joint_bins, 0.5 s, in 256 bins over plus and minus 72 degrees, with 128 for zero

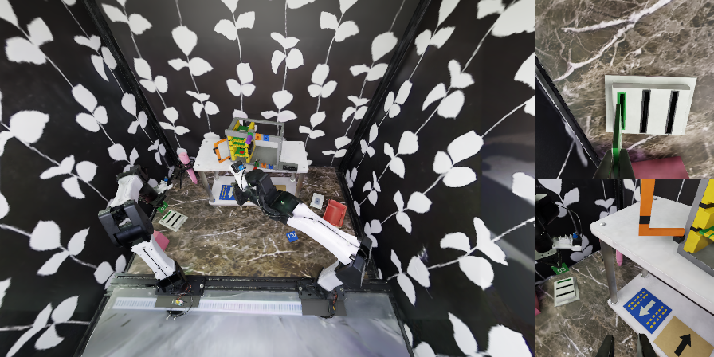R joints 55 87 92 -27 7 4, 289 65 371, 63 68 -37, 72 -69 -4, 19. L joints 28 110 95 -70 2 50, 337 481 120, 10 -1 -100, -37 -93 -3, 3. Camera -125 -57 908, 64 0 -77, 2 -100 2

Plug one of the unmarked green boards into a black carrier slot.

128 128 128 128 128 51 51 129 135 131 132 127 130 0
